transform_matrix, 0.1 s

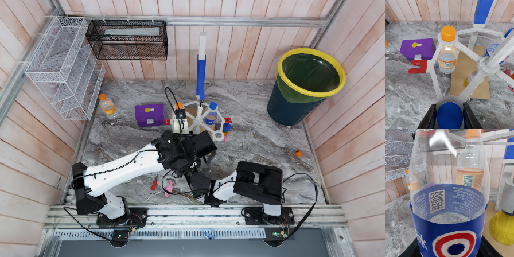R 232 63 144, 91 41 -1, 41 -91 -8, 51. L 236 56 279, 78 7 -62, 7 -100 -3, 29. Camera -130 20 947, 50 -1 -86, -1 -100 1
right matrix: 0.040 0.406 0.913 0.232 -0.069 -0.910 0.408 0.063 0.997 -0.079 -0.009 0.144; gripper: 0.051
left matrix: 0.624 0.068 0.778 0.236 0.019 -0.997 0.071 0.056 0.781 -0.030 -0.624 0.279; gripper: 0.029

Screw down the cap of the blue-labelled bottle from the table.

right matrix: 0.042 0.395 0.918 0.233 -0.072 -0.915 0.397 0.061 0.997 -0.083 -0.010 0.142; gripper: 0.011
left matrix: 0.640 -0.186 0.745 0.236 -0.154 -0.982 -0.112 0.050 0.753 -0.043 -0.657 0.275; gripper: 0.022
